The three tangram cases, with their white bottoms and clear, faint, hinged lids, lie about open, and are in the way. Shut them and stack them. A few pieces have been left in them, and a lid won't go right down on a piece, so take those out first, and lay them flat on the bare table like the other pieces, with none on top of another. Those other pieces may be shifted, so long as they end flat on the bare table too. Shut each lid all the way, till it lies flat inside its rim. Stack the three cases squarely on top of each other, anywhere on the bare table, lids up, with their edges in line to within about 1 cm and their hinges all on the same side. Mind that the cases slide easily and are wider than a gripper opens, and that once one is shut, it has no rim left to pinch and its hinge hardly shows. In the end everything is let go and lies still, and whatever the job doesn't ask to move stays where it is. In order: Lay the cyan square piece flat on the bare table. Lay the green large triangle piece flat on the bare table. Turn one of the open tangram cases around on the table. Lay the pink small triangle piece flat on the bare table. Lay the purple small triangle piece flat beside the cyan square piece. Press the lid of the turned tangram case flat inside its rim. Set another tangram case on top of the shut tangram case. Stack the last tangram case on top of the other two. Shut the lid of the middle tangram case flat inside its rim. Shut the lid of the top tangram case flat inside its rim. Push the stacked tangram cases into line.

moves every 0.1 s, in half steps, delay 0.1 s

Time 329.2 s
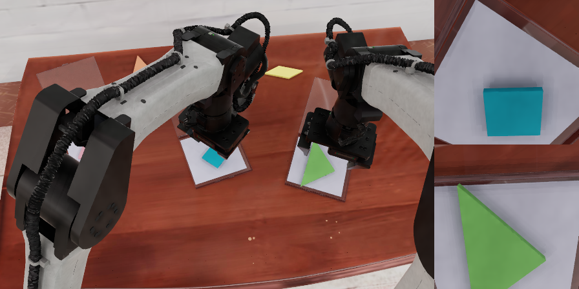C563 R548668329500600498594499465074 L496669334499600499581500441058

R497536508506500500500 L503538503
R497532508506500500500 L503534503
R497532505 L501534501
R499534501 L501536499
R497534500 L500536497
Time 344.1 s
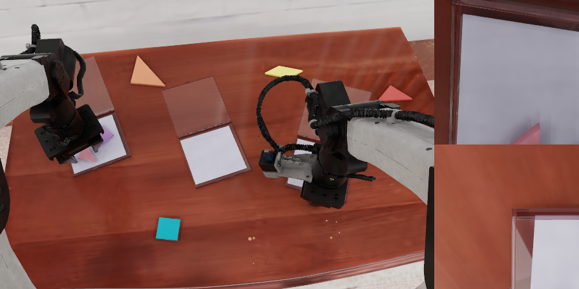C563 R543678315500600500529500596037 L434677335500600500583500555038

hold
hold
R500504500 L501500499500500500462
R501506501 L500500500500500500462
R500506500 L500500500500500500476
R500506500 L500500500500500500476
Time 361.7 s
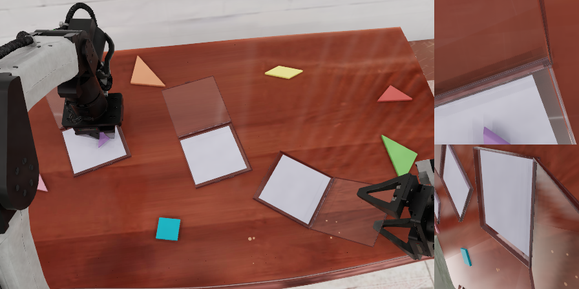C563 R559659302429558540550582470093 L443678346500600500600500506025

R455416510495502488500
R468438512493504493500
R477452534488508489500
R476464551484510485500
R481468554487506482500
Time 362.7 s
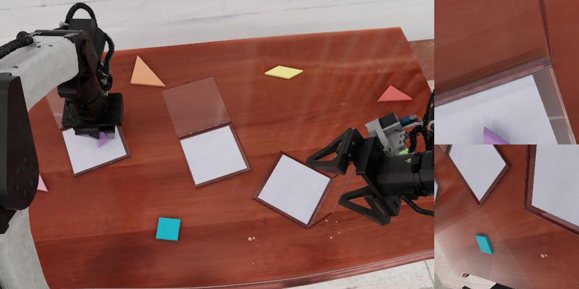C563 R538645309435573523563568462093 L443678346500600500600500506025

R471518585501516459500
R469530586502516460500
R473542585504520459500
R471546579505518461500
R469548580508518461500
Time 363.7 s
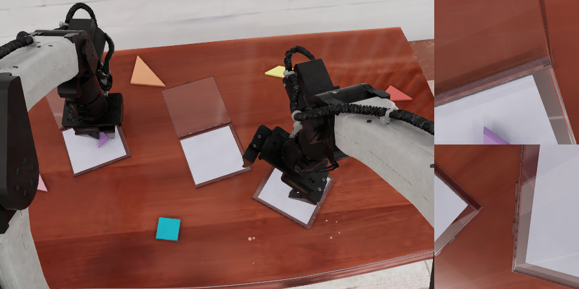C563 R520665318468595503583530453093 L443678346500600500600500506025

R486520571522512486500
R486518566521510487500
R489514563523510490500
R492508563523510493500
R492506560523508493500
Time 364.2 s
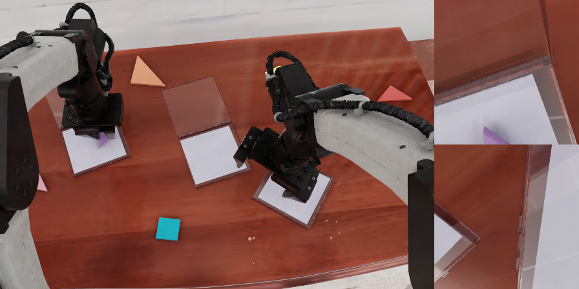C563 R518671321473596502584525452093 L443678346500600499600500506025

R492508558522508494500
R491508556522508494500
R491508556522508494500
R492504555522508494500
R494504553522506494500
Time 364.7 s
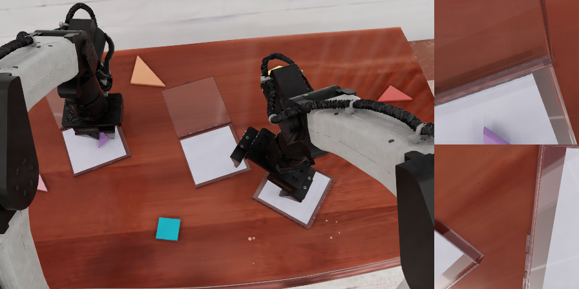C563 R517674322474597503584524451093 L443678346500600499600500506025

R494502553522506494500
R494502553522506494500
R494502553522506494500
R494502553521506497500
R494502553521506497500
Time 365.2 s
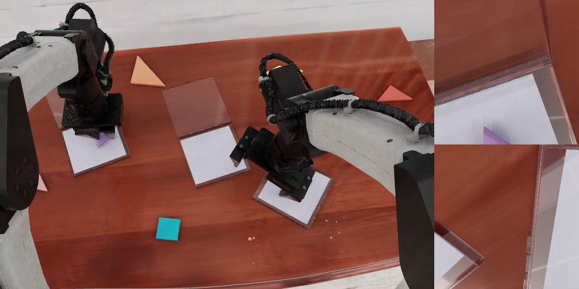C563 R517674322475597503584523451093 L443678346500600499600500506025

R494502553521504497500
R494502553521504497500
R494480553523502496500
R494456553523498496500
R494450551525482492500
R494450545528466489500
R500462530525456483500
R503470521524450482500
R504472523525448480500
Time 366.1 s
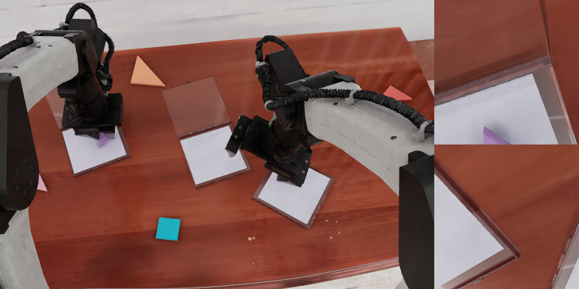C563 R515668326474596506590526466093 L443678346500600499600500506025

R505472527525446480500
R505474527525444480500
R505476527525444480500
R504482526524444482500
R504484526524444482500
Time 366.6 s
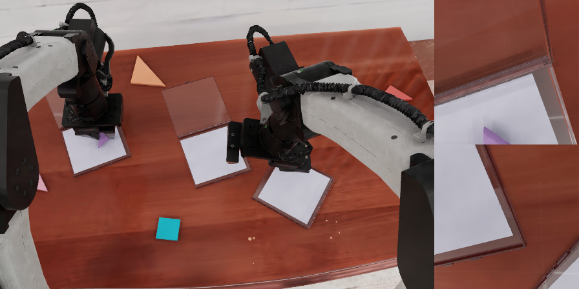C563 R514665325478597504597522499093 L443678346500600499600500506025

R503486527522444483500
R504486529521442481500
R503488527521442481500
R504490526521442481500
R503490524519442483500
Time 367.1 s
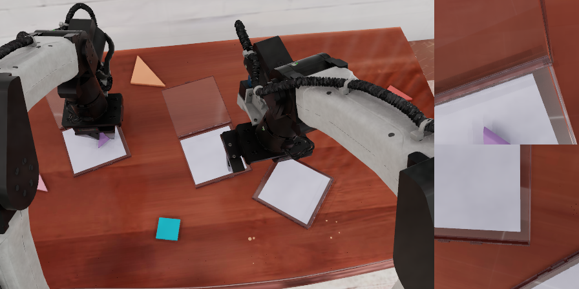C563 R514663325481598503592517534093 L443678346500600499600500506025

R504490526519442483500
R503490527519442483500 L500474500
R503490527519442483500 L500448500
R501492526518446484500 L514434482
R503492527516450485500 L531422475508500501490
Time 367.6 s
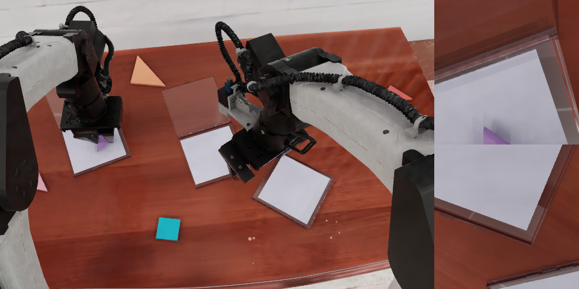C563 R514662325485599501576511565093 L443676343500600495600500506025

R504492526515458487500 L537428475511500501490
R504492526515462487500 L548458458508498501490
R503492524515462487500 L549490444
R500492524515462487500 L551508437501494501490
R501492526513472488500 L540502467506492500490
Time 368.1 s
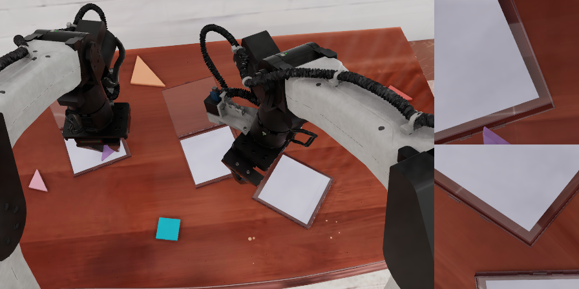C563 R514662325487599500557508582093 L450667331499600495600501502025

R501492526513472488500 L541496480513492499490
R503494524513470488500 L545496479516490497490
R503494524513468488500 L552500465514492498490
R503494524513472488500 L547498480516492497490
R501494526512472489500 L538510498516490497490
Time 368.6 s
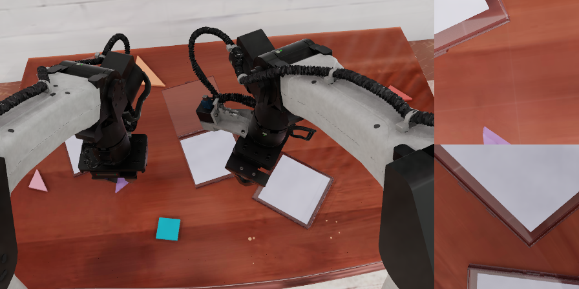C563 R514661325490599499541505591093 L458668317498600493600502501025

R501492526512472489500 L531522508516488497490
R501494526513474491500 L528528510513490497490
R501494523513476491500 L528524513514492495490
R503494521513484491500 L524510524516492494490
R501494523512486489500 L521510530516492494490
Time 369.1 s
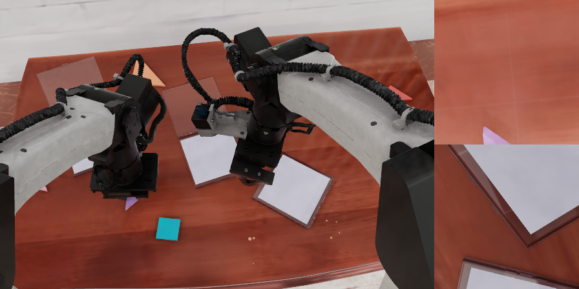C563 R514661325491600498527504596093 L461673312497600493600503503025

R503494524512488489500 L516510534516494494490
R503494524512488492500 L515514532514494495490
R503494524512488492500 L515516529513496497490
R503496524512488492500 L515518529513496497490
R503496524512488492500 L514522528511496498490
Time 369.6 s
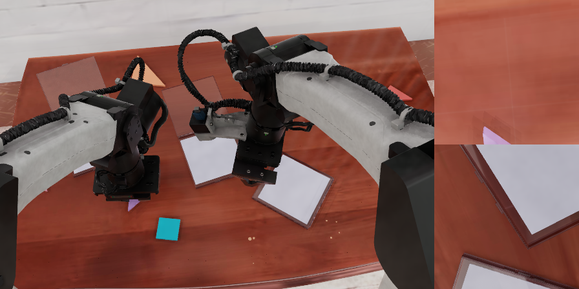C563 R514661325492600498519504598093 L462675312498600495600502504025

R503496524512492492500 L513518526510496496490
R503494524512494492500 L513514526509494498490
R503496524512496492500 L514512525509494498490
R501496526512498492500 L513512523506496498490
R501496526512500492500 L511512522506496498490
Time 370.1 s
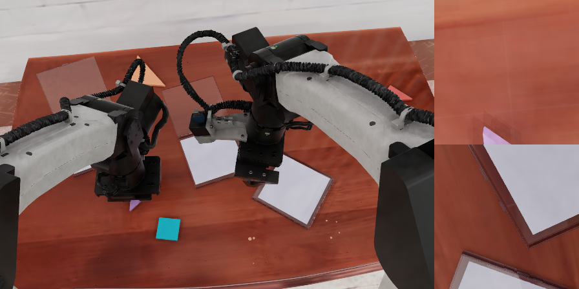C563 R514660325492600498515503599093 L462676313499600497600501504025

R500496521510500494500 L511512522506496498490
R500498516507500496500 L510512520506496498490
R501498513 L508508515
R498500510 L506502510
R497500508 L502500506
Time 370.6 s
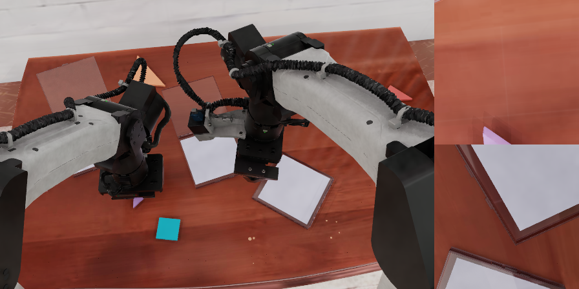C563 R514660327496600501514500599093 L463677315500600499600500506025

R497500505
R497500505
R497500505
R497500505
hold
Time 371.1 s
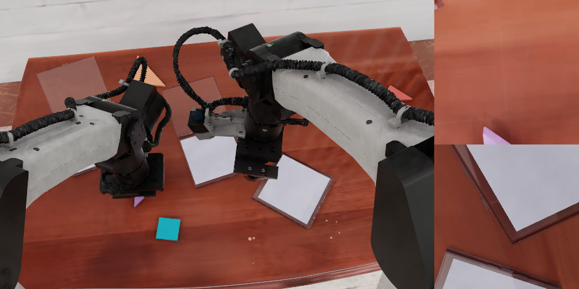C563 R514660327496600502514499599093 L463678316500600500600500506025

hold
hold
hold
L500498500500500500515
L500498500500500500515
L500498500500500500513
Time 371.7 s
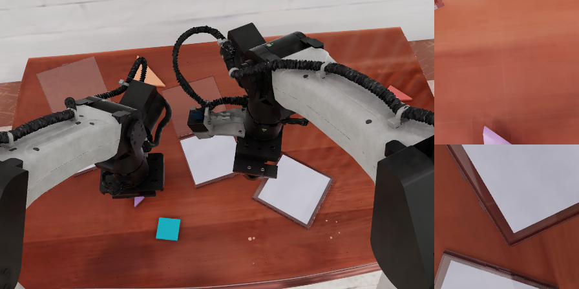C563 R514660328495600502514498599093 L463678316500600500600500506032

hold
hold
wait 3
L500476500
L499452501
L490438525500494500500
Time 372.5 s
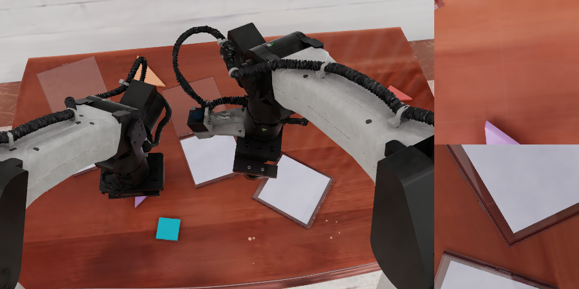C563 R514660328495600502514498599093 L463677316500600500600500506038

L480432544500486500500
L477442544500484500500
L466462546496478501500
L462482544490476504500
L460488551489474502500
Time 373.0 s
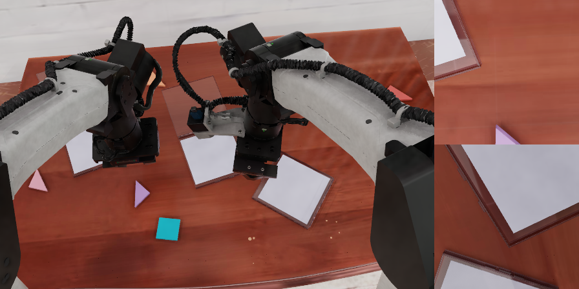C563 R514660328495600502514498599093 L462666327501600504599498513038

R496500496499496499460 L459484560491472502500
R490500495500490497460 L461482561493472501500
R489502494500488497462 L462484557493474501500
R479502489499476496482 L466486549493474501500
R474504486499468496491 L468490539490476501500
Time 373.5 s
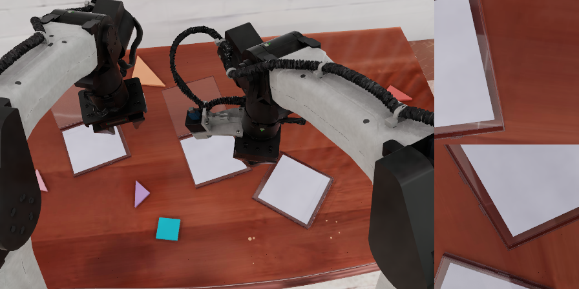C563 R513660328495600503512498599041 L455662343501600503596498529038

R477504486499468496500 L474492525490480501500
R476504481498464494500 L483498507492488499500
R476502481498462494500 L489502491490492501500
R480502483498468494500 L492504485493496501500
R483504481495470494500 L494504490496496501500
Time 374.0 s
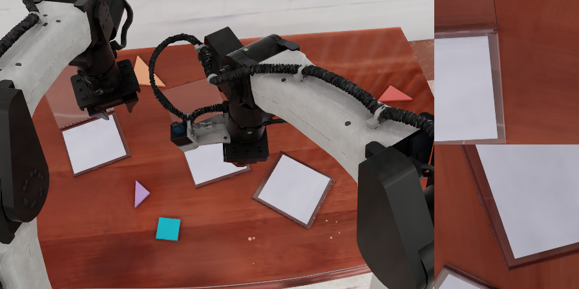C563 R507661327496600503492497600037 L452661349500600502593499537038

R488504481493472493500 L493504493
R487504479493472493500 L493504493
R490504474493474493500 L493504493
R492502473492474491500 L495504494
R493502474492476491500 L496504493
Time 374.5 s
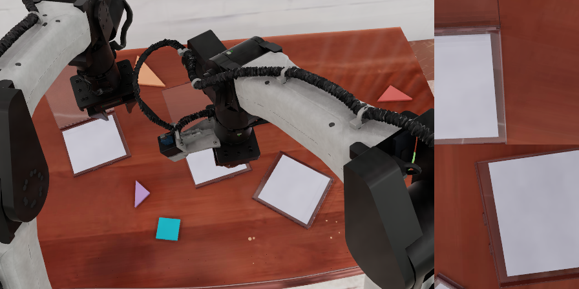C563 R503661327497600504477496597037 L452661348500600501592499538038

R496502474491478492500 L498504494
R502504475491484492500 L499504496
R507502475491490492500 L499504496
R510502478492494494500 L499504496
R510502478492494494500 L499504496
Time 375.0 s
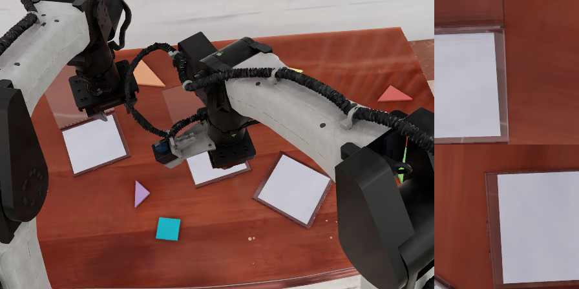C563 R501661326497600503469496595037 L452661348500600501592500539038

R510502478492496494500 L499502496
R510502478492496494500
R508502479493496495500
R505502485495498497500
R505502490
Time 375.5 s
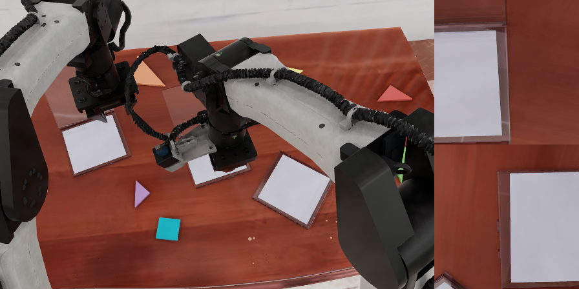C563 R501661324499600501467499594037 L451661348500600500592500539038

R505502493
R502502496
hold
hold
R500530497 L500526500497500500500
R500552497 L499548501
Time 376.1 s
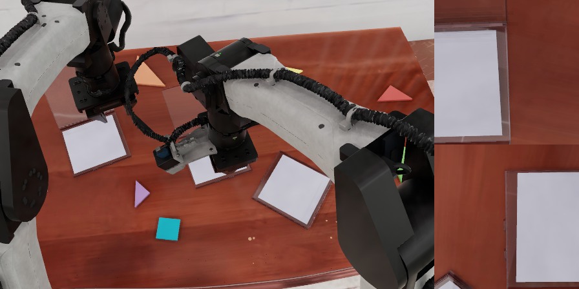C563 R502661323500600500467500594037 L451661347500600500592500539038

R500554500 L498550504
R491554511 L501554513
R485550519507500505500 L503548521507500499500
R485548519507500505500 L503544524510500499500
R486546518507500505500 L503542524510500499500
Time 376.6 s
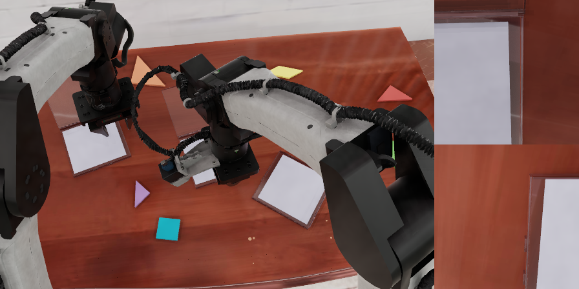C563 R503669321502600496467504594037 L451669344499600495592502539038

R488538516507500505500 L503534524509500498500
R489532515507500505500 L503528524509500498500
R489528515507500505500 L503526524507500499500
R489530515507500505500 L503528519507500499500
R491532514505500503500 L503530519507500499500
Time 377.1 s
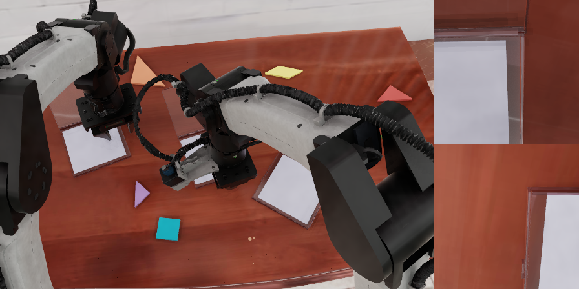C563 R503674321502600497467503594037 L451674345500600497592502539038

R491532514505500503500 L503528516
R492526512505500503500 L504520520507500499500
R491518511505500503500 L503516519
R491514511505500503500 L503512519
R491512511505500503500 L503510516
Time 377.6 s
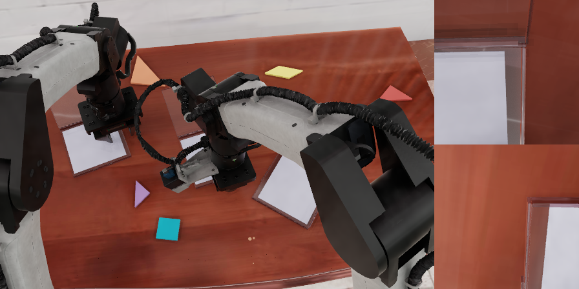C563 R503677322502600497467503594037 L451677345500600497592501539038

R492512512505500503500 L503510516
R494512511 L503510516
R495512510 L503508513
R497508505 L502504509
R497506505 L502502506
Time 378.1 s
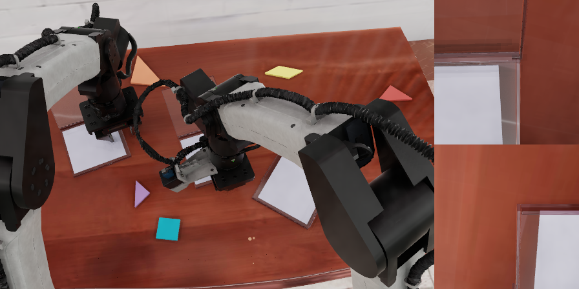C563 R502678322501600499467502594037 L451678347500600498592501539038

R498506504 L502502506
R499506501 L501502504
R499506501 L501502504
R499506501 L501502504
R500506500
R500506500
R499506501
R499506501
R500506500500500500463 L501500501500500500461
R500506500500500500463 L501500501500500500461
R505504490496500498486 L504500502499500499484
R506504489495500497500
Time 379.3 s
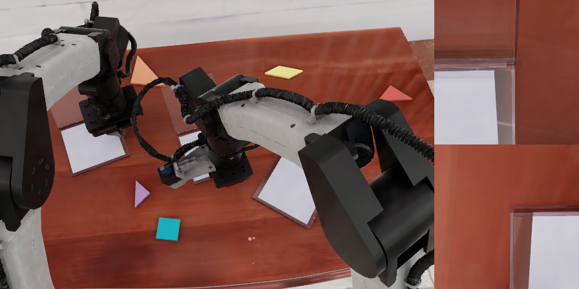C563 R501678325499600503466497594002 L450678347499600500592501540002

R506506489495500497500
R506504489495500497500
R508480488495500497499 L500478497
R506456489495500497499 L500454497
R508432488495500497499 L501430499
R506408489495500497499 L500406494
R500412497 L499418490
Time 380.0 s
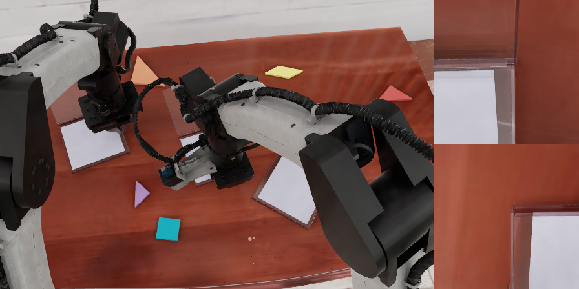C563 R502677323501600500466501594002 L450675349499600500592501540002

R499424499 L498438483
R503440495 L499452477
R502442496 L500454482
R497444500 L499454487
R497444503504500504499 L501454489
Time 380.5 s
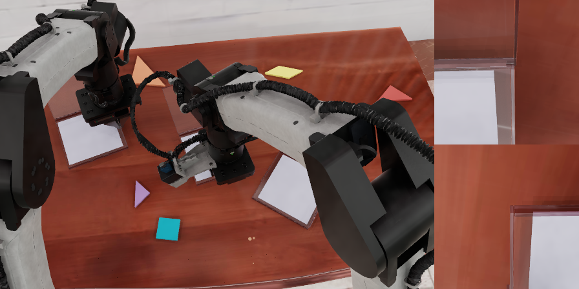C563 R502673323503600497466504594002 L450672349499600498592502540002

R496446504505500506499 L501456492
R497456503505500506499 L500462494
R499476499 L500468497
R500496497 L500482500
R500506497
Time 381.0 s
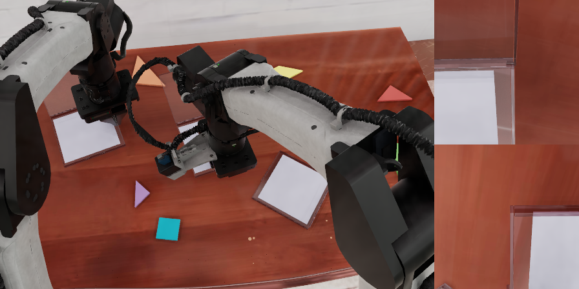C563 R502666323501600501466500594002 L450666347499600499592501540002

R499508501 L500506500
R499508501 L500506500
R499508501 L500506500
R499508501 L500506500
R499508501 L500506500
R497508500 L500506500
R499506501 L500506500
R499506501 L500506500
R499506501 L500506500
R497506500 L500506500
R497506500 L500506500
R499506501 L500506500
R499506501 L500506500
R499506501 L500506500
R499504501 L500504500
L500504500
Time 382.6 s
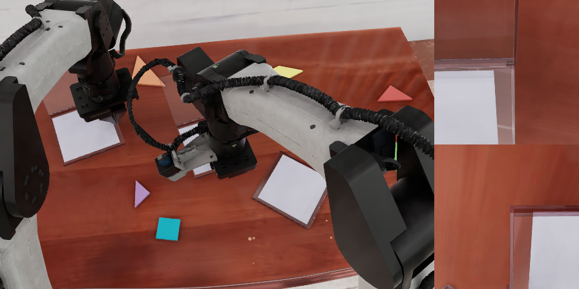C563 R502666323501600499466501594002 L450665348499600499592501540002

L500504500
L500504500
L500504500
L499504499
L499504499
R504502499500510500499 L499504499
R507502499500520500499 L501504499
R509502498500530500499 L501504499
R512502495499536499499 L499504499
